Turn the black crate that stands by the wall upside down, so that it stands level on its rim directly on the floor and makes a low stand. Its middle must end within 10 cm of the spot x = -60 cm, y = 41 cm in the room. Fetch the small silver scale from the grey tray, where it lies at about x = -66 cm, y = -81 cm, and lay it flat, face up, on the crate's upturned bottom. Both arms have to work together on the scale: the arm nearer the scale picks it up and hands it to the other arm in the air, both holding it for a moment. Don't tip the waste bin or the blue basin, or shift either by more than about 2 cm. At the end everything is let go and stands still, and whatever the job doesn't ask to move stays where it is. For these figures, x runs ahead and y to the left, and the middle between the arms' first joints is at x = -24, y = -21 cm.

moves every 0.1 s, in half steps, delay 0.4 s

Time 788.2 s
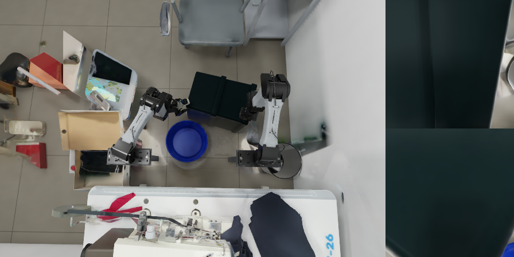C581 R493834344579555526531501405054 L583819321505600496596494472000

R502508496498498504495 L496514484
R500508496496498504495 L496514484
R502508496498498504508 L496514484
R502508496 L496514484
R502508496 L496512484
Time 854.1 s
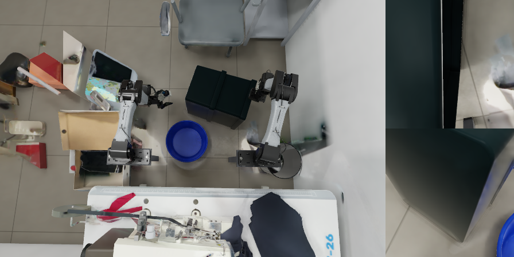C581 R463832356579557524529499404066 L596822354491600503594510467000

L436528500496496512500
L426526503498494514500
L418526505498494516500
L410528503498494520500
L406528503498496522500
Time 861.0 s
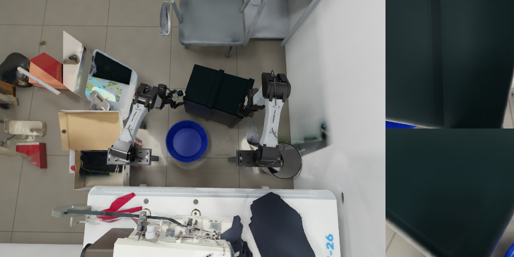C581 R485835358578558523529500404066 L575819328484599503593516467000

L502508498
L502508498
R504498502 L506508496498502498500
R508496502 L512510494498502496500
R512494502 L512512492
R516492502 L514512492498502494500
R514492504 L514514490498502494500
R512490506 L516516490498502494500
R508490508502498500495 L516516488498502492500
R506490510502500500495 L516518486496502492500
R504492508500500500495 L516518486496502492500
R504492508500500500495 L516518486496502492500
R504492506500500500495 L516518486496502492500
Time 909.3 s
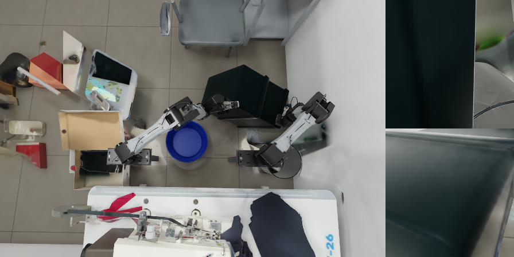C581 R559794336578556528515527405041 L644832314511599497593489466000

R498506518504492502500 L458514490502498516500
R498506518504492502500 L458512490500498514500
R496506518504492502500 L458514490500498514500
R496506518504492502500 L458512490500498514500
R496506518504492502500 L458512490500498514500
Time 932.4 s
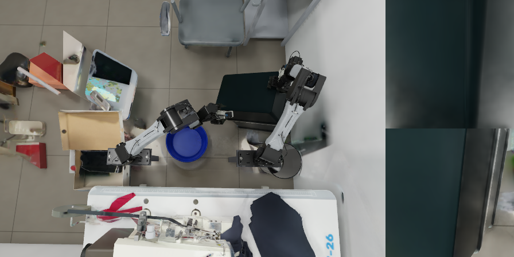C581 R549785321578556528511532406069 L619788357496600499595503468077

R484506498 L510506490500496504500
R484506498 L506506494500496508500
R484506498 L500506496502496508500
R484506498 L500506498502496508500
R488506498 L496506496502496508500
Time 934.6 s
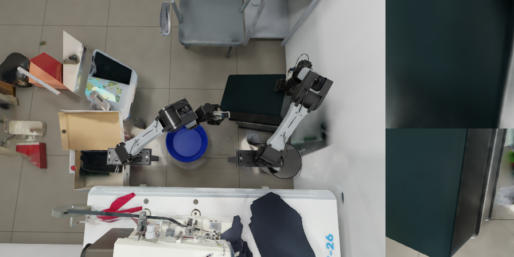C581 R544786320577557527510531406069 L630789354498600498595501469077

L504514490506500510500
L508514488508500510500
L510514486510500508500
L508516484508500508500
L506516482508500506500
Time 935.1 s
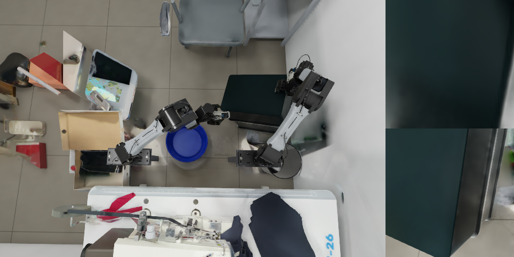C581 R544785320577557527510531406069 L632789353497600500595503470077

L504516482506500506500
L504516480506500506500
L502518478504498504500
L502518476504498504500
L500520476502498504500
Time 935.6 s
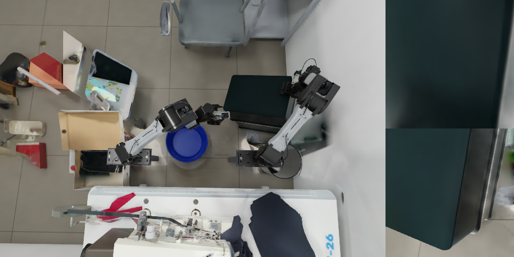C581 R544785320577557527510531406069 L638791351495600506595506469077

L494520478502496506500
L492520480502494506500
L490522482504492506500
L490524482504492508500
L488526482504490508500
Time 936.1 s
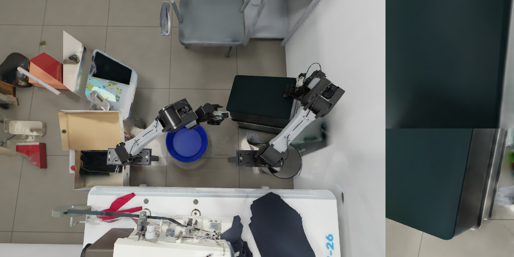C581 R544785320577557527510531406069 L644793349496599514595508469077

L486528484504490508500
L482528486504490508500
L478530488504490510500
L476530488506488510500
L474532490506488512500
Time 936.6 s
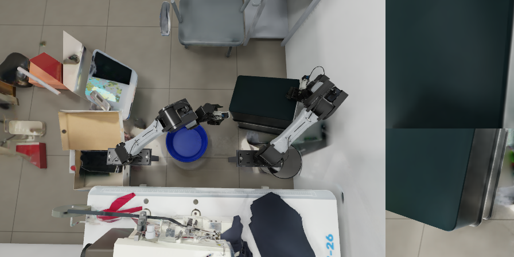C581 R544785320577557527510531406069 L650794348497598520595508471077

L472534490506488512500
L474534492506490514500
L472536492506490514500
L470536492506490516500
L468536494506490516500
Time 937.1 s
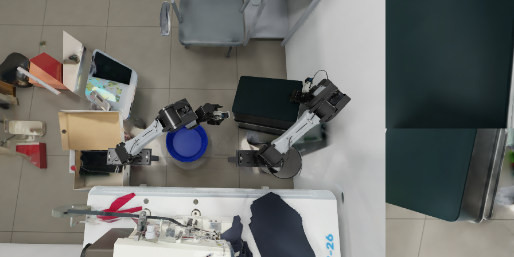C581 R544785320577557527510531406069 L655797346498597526596509473077

L466534496508490516500
L462534498508490518500
L460534500508488518500
L462532502510490518500
L464524506512490518500
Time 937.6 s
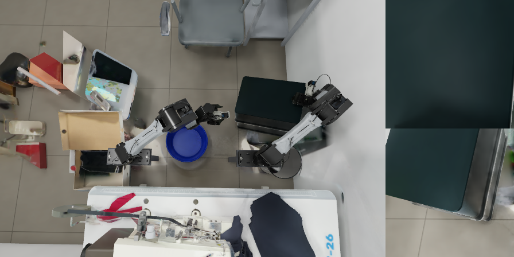C581 R544785320577557527510531406069 L661800344498595531596510475077

L474512514516490516500
L490496526520492514500
L510480540522492508500
L542474540516494498500
L564470534512498490500
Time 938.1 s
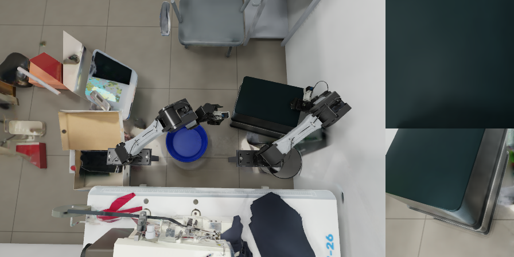C581 R544785320577557527510531406069 L660810339493595532596514477077

L572468528508502486500
L566460520506502486500
L566450516504504484500
L568438514504504484500
L570428512502506482500
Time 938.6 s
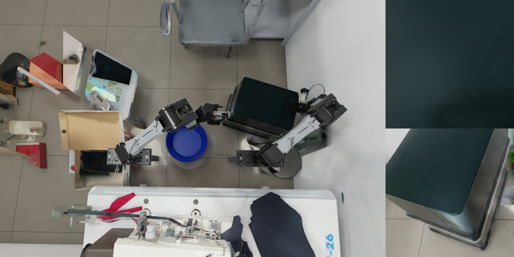C581 R544785320577557527510531406069 L654815341478590538594529484077

L570408514504506480500
L570388516504506478500
L560366514506506478500
L568374520508506476500
L558370520508506476500
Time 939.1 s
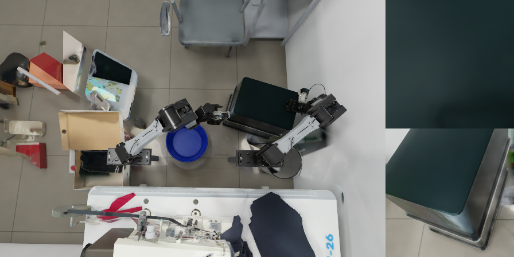C581 R544785320577557527510531406069 L653815340475590537594532486077

L534370514506506476500
L512362508506506478500
L512366512506508476500
L508374520506508476500
L516396522506508478500
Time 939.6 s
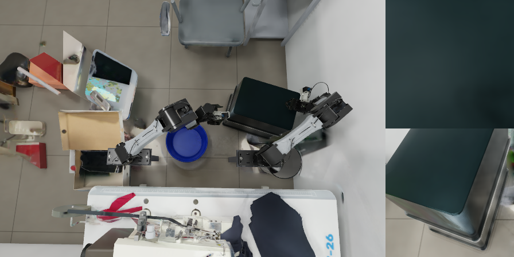C581 R544785320577557527510531406069 L650804338474590536593533485077

L524414518504508478500
L542430520504510478500
L550434522504510478500
L556436524504510478500
L558436524506508476500
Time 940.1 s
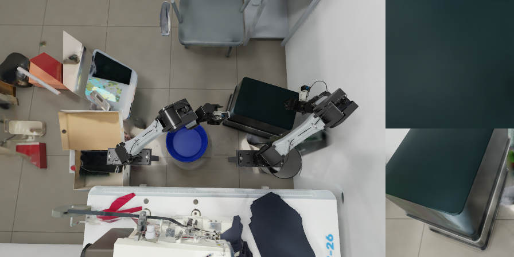C581 R544785320577557527510531406069 L641792336475589537594532487077

L558436526506508476500
L558436526506508476500
L552440524504506480500
L540452518504504484500
L526470512502502490500
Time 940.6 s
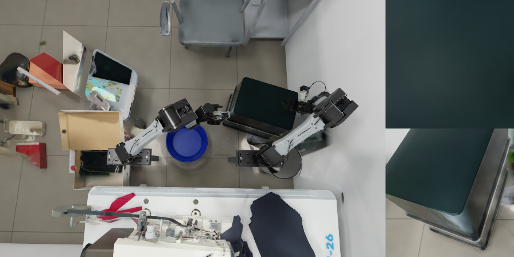C581 R544785320577557527510531406069 L640791335475590537594532485077

L514484506
L508492504
L506494504
L506494506
L504494506
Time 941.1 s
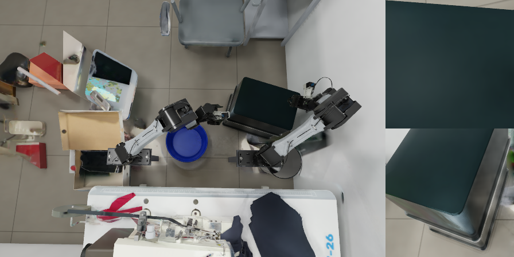C581 R544785320577557527510531406069 L646784338484591539596524483077

L504494504
L502496502
hold
hold
hold
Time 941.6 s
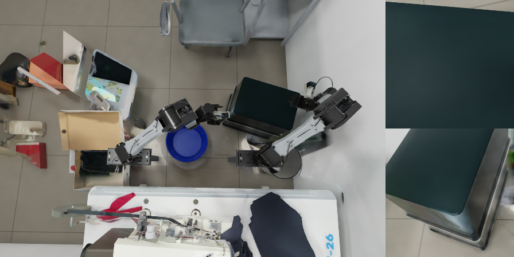C581 R544785320577557527510531406069 L646784338485591539596523483077

hold
R510472502498498502514 L492502502498500502505
R520444502494496502514 L484504504496502504500
R530416504494496502507 L478506506492502504505
R534400502494494498500 L468510508490502506505
R528404498492492500500 L462512508490502506500
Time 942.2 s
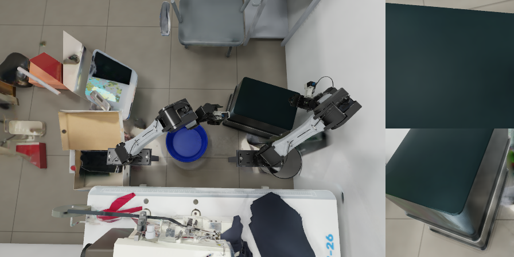C581 R544786320577558527510531405072 L647783338485591539596523483076

R524412490490492500500 L458514508490502504505
R522414482490494500500 L448518506488504506500
R518412480490494500500 L436524504486504506505
R516408480490494502500 L426528499484504508500
R512406478492494500500 L422530497484506508505
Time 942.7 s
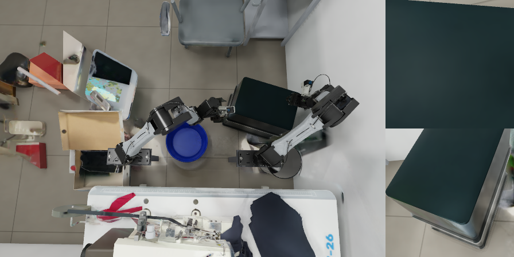C581 R547769322574562527512527404082 L642784340482592536595525483067

R510404478492494498500 L424530497486506506500
R508404478492494498500 L424530495484506506505
R502408474492492500500 L424528495484506508500
R500408472494492500500 L426528497484508506505
R500404470494494500500 L424530495484508506500
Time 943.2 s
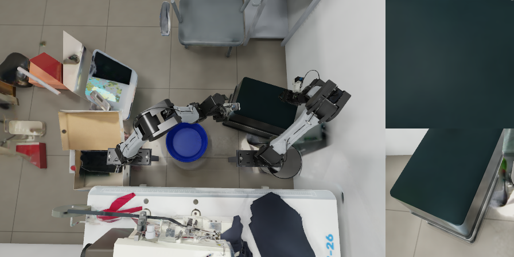C581 R548752319571566525514521403082 L630786344479593530595527482060

R494404470494494498500 L422532495482508508505
R492404472494492498500 L422532495482508508500
R490406470494492498500 L422534493482508508505
R486408468494494498500 L422538493480508508500
R482410468494494498500 L422540493480508508505
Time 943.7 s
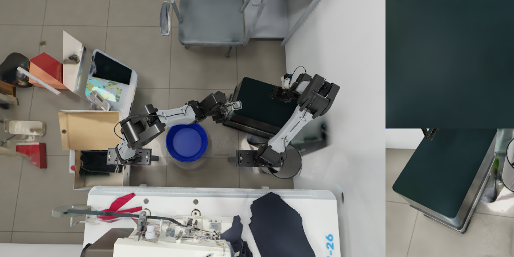C581 R544735314567570523516516403082 L616787349476594525594529480053

R480410466496494498500 L424544495480508506500
R496434476498494496500 L448544488482508504505
R492438476498494496500 L450550486480508506500
R478442472494494500500 L446556484478508506505
R466432464494494502500 L434558490478506506500
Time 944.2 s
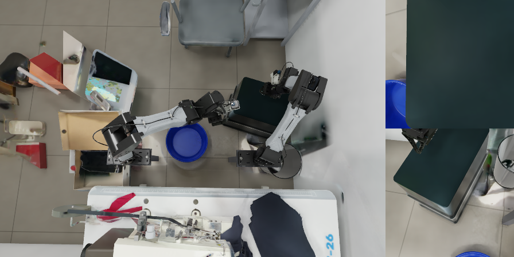C581 R537720308564574522520512403082 L601787354473594521593531478046

R464420462496494498500 L428564490476504506505
R464422462496494498500 L432568490476504506500
R462426464496494500500 L438570490478506506505
R458434464494494500500 L444576486482506504500
R456436464496494500500 L446582482484506504505
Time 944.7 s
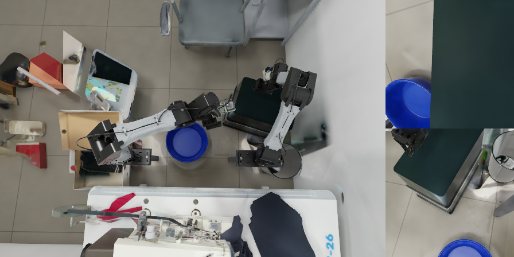C581 R529709302561576521522509403082 L590789358471594516591532476038

R454438462496494500500 L448588480486506502500
R476454474 L466574478488506502505
R476456474498496498500 L470578476488504502500
R464462468496496502500 L472588480490504500505
R450456458494496504500 L466600480490504500500
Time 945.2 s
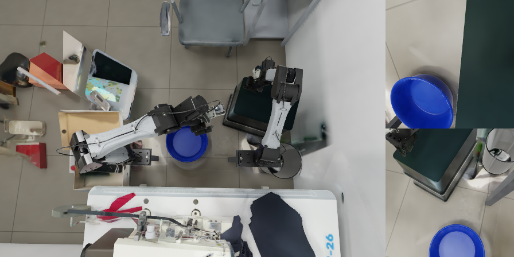C581 R516697294558579520525506403082 L579795363469594511591533474031

R452444454 L464610470486502500505
R454444452496498498500 L468610468486502500500
R454452450496500498500 L474610472490502500505
R454456448494502498500 L478600470490504500500
R456458446494504498500 L480594466490502500505
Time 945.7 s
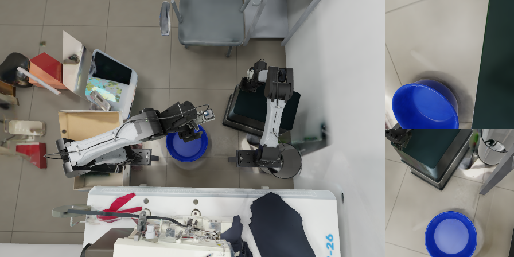C581 R507691288555582518526504403082 L573803365469594512590533473025

R458458444496506498500 L482588466490502498500
R460458440496508498500 L486580466490502498505
R458460438494510498500 L488572464490502498500
R458460440494510496500 L490568462490502498505
R460462438494514494500 L494560462490502498500
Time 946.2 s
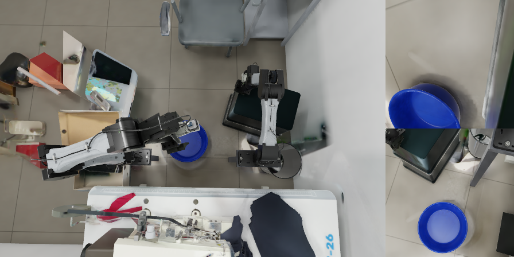C581 R493681275555582514523501403082 L568817366468594510590533472017

R462462436494518494500 L496554460490502498505
R462464436492518496500 L496550458490500498500
R478474458494510498500 L496548458490500498505
R480474458494514496500 L496548458490500498500
R474470450492520496500 L496550456490500498505
